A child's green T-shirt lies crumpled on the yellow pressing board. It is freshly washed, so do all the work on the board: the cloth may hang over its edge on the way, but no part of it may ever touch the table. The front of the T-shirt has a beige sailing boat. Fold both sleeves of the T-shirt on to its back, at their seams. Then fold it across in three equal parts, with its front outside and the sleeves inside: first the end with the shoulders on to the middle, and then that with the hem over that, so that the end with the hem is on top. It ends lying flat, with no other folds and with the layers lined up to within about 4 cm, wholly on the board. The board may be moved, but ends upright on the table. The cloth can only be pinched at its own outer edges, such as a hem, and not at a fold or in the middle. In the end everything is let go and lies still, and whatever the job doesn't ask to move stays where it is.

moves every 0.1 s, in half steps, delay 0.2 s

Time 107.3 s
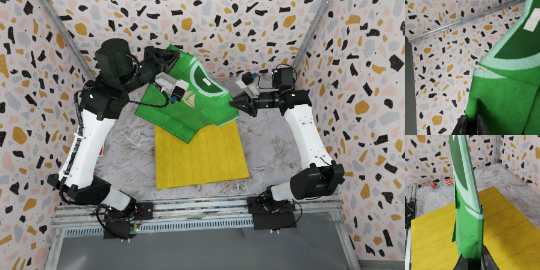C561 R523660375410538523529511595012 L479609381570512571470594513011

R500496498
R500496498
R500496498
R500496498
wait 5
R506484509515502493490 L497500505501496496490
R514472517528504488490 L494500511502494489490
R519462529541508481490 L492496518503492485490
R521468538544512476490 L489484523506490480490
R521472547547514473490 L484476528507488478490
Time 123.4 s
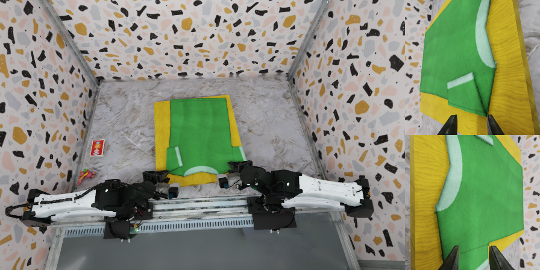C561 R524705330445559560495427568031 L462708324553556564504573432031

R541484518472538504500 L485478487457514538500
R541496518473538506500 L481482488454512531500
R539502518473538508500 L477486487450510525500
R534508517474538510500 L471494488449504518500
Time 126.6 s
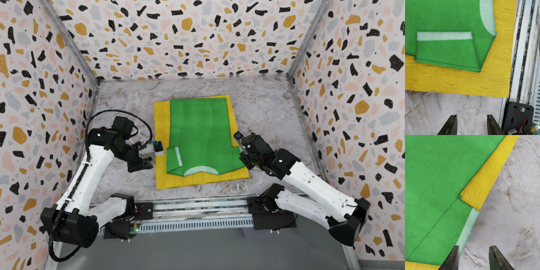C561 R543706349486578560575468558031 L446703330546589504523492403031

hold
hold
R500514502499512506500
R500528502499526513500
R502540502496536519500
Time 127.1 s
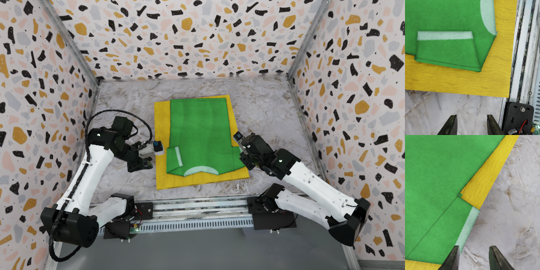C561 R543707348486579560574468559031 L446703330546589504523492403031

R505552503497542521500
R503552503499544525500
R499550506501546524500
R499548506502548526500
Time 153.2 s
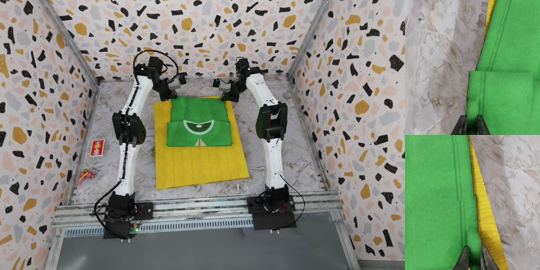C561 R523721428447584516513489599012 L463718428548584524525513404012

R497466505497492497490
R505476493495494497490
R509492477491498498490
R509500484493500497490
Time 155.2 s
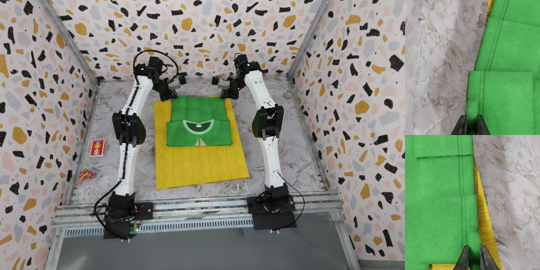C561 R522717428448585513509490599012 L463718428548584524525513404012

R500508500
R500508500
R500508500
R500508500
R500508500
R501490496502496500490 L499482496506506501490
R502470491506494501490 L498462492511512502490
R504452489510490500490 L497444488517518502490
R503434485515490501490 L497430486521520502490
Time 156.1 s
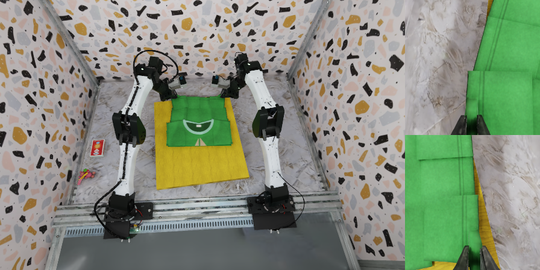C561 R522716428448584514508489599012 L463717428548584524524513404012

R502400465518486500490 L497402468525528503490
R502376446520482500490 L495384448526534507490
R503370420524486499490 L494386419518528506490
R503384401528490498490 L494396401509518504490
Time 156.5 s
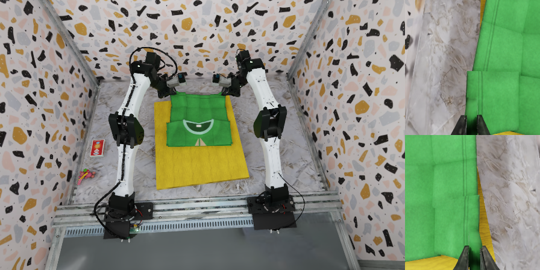C561 R522707426447584516503483598012 L463706426550582528515524404012

R498418398531494499490 L497426394511510504490
R491430424541496501490 L501448403519506502490
R488452445544498503490 L503468420527504502490
R489474480531500501490 L503478467529500502490
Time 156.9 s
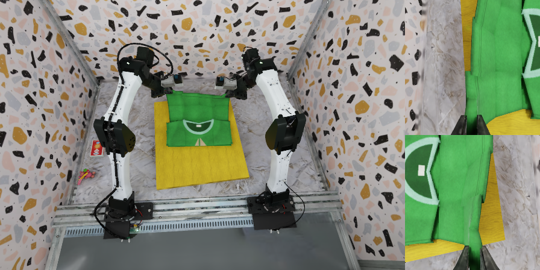C561 R524690406448582521498474596011 L462689410551581528505530405012

R491486477531502501490 L501488477533498503490
R491494467531504503490 L497500470534496505490
R492502438533504501490 L496508446534496505490
R490480465530502504490 L497490470530496504490
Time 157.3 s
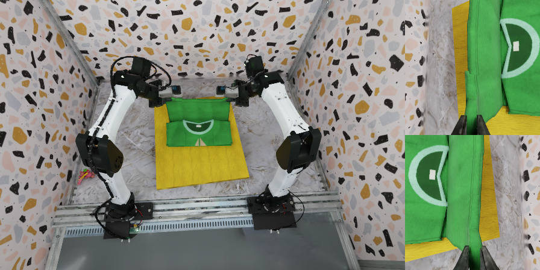C561 R524686397447578533496460591011 L463686397552578536503540408012

R490482474534504505490 L497492478533494503490
R492504473534506505490 L497512476535494502490
R492530446531504503490 L497540449531494503490
R491508469528504504490 L498518472527492502490
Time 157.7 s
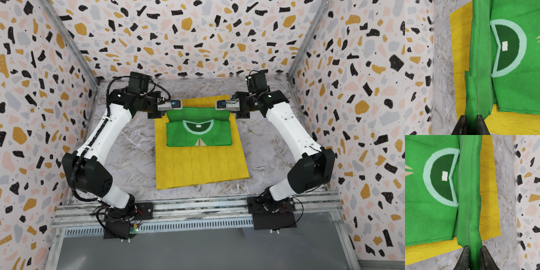C561 R524686385447574542496448585011 L463686386552573545501552415012

R492502483532506507490 L497512486533492499490
R491516486534506507490 L498524490535490500490
R492544465534506505490 L495552468533492501490
R492520483528506506490 L497530484527492500490
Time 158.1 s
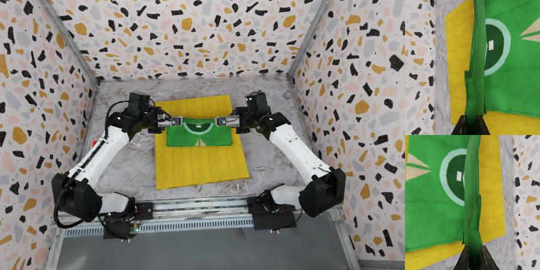C561 R523692375447568550495439579011 L463691376551567553500562421011

R493514495532508507490 L495524497531490499490
R492520500533508509490 L498532500533490499490
R493540485530506506490 L497552488529490500490
R493542489526506507490 L496554491524490499490
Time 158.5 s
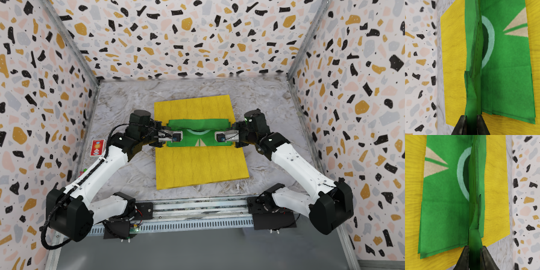C561 R524701367447563557494430571011 L463700368551562560499570429011

R491534498526506508490 L496544501526490496490
R491522506523508509490 L495530507521490495490
R490508510519506510490 L496518511518490496490
R491486514515508511514 L498496517515490495514
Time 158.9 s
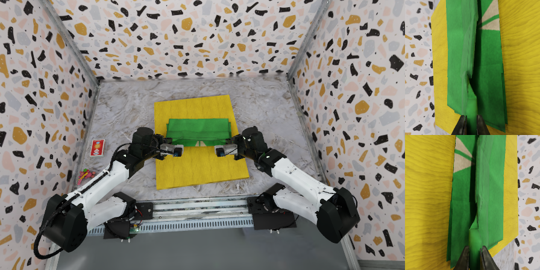C561 R524713361448559561492425566011 L462712362550558564497575434011

R492484510510506510512 L497490515511490495512
R512458491508506508515 L478466495507488496514
R533436474506508507505 L458446477505486497500
R556420477503516505500 L438432469502480500500
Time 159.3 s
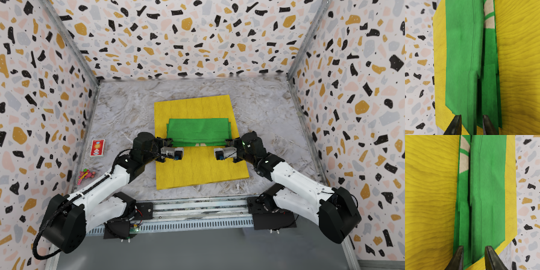C561 R523714361447555565494421562023 L463712362550554567499579438023

R571420488498524502500 L426434471497476503500
R581428505494532499500 L416440482491468504500
R586440508489536496500 L409450485487464505500
R588442507489538496500 L407452486487462505500
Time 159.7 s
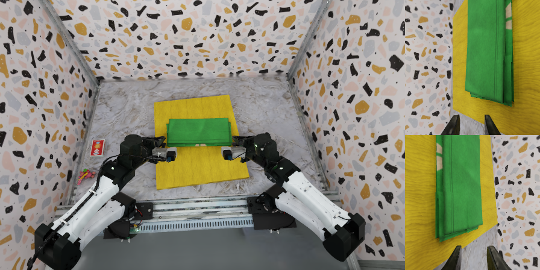C561 R531699358448547572502417556027 L456698357549547574505583444026

R588436507491538498500 L407450488487462505500
R561456505494528499500 L435472492488472503500
R531478503494516501500 L462494496488482503500
R511498502494508501500 L482514500488490503500
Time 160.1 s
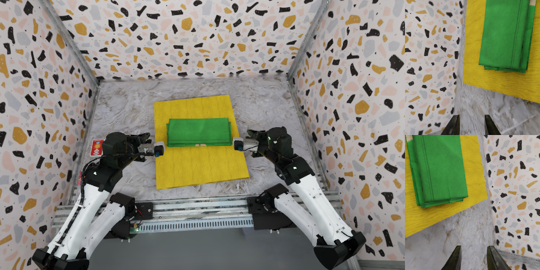C561 R544688359463549579511418556027 L443687354536547580513583445026

R505496503 L487512505492492502500
R502490508 L488504509496492501500
R502486510 L490500510498492500500
R502486510 L492500510498492500500
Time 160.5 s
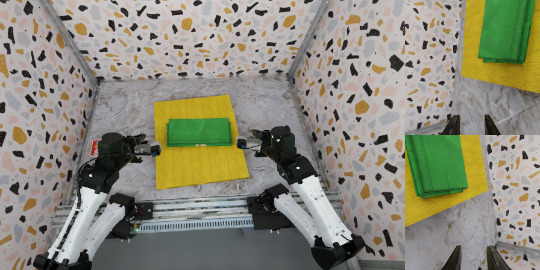C561 R547688358466552578512420559027 L440687353534550580514581443026

R500488508 L493496508500494500500
R501492506 L495494505
R501494504 L497494503
R499494504 L498496502
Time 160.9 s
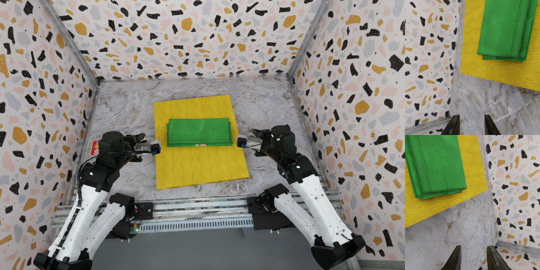C561 R547687359466552578514420559027 L439688354531552580515580442026

R499494504 L500496502
R498494502 L500496502
R498496502 L502496502
L502496502
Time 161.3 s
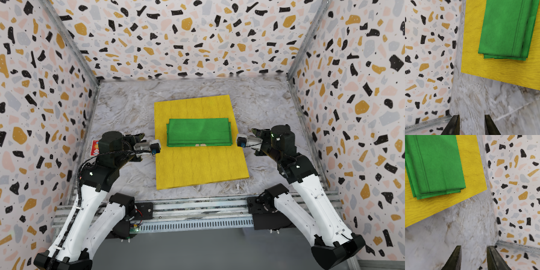C561 R547687359467552579515420559027 L439687354530552580516580442026

L502496502
L502496502
L502496502
hold
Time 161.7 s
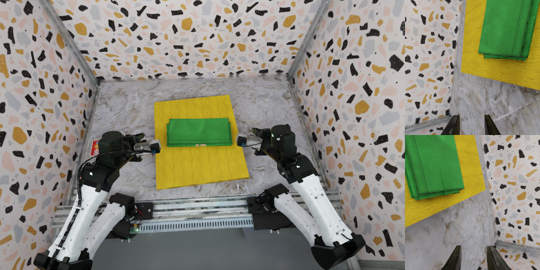C561 R547686359467551579515420558027 L439687354530552580516580442026

hold
hold
hold
hold
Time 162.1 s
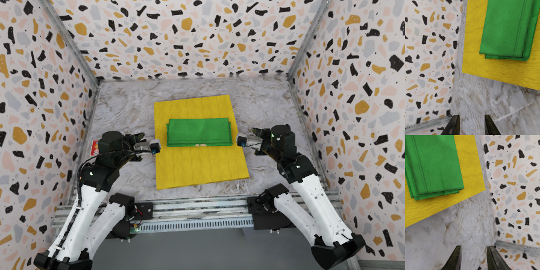C561 R547686359467551579515420558027 L439687354530551580516580443026

hold
hold
hold
hold
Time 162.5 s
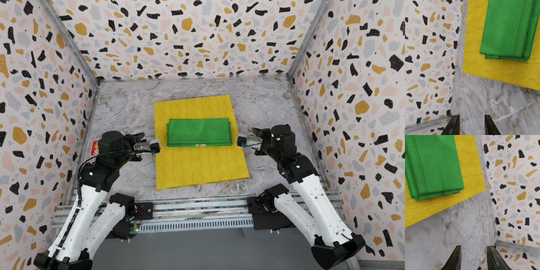C561 R547686359467551579515420558027 L439687354530551580516580443026

hold
hold
hold
hold
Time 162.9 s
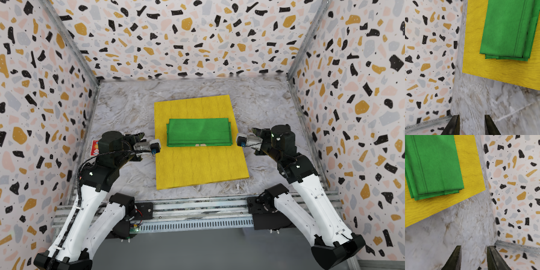C561 R547686359467551579515420558027 L439687354530551580516580443026

hold
hold
hold
hold
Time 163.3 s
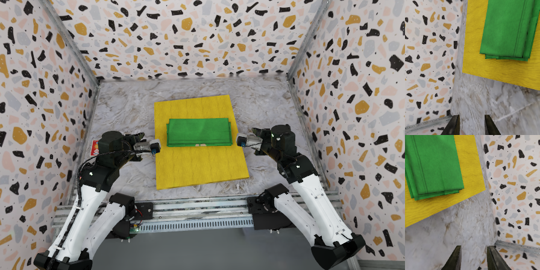C561 R547686359467551579515420558027 L439687354530551580516580443026

done
